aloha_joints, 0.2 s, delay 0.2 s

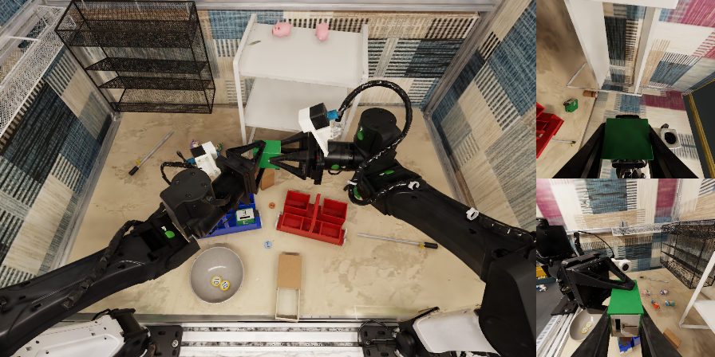R joints 22 89 57 28 -63 2, 323 -13 302, 9 100 -4, 99 -9 -10, 33. L joints -46 74 44 27 -10 -94, 324 21 297, 82 -57 -7, 10 3 99, 46. Camera -2 0 744, 52 1 -86, 0 -100 -1
[-0.799, 1.285, 0.767, 0.466, -0.183, -1.648, 0.49, 0.388, 1.556, 1.001, 0.488, -1.102, 0.032, 0.36]

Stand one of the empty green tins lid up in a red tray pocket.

[-0.799, 1.285, 0.769, 0.466, -0.183, -1.648, 0.63, 0.388, 1.557, 1.006, 0.482, -1.104, 0.029, 0.25]
